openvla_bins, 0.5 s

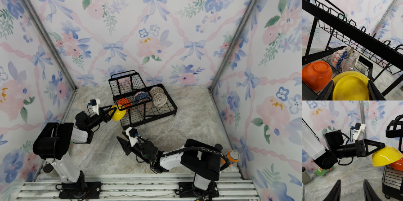R -154 184 753, -81 -47 35, 57 -49 66, 36. L -237 46 889, 70 -57 43, 63 20 -75, 51. Camera 895, 2 -64 -77

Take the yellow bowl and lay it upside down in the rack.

128 128 128 128 128 128 98 158 124 140 130 130 130 28
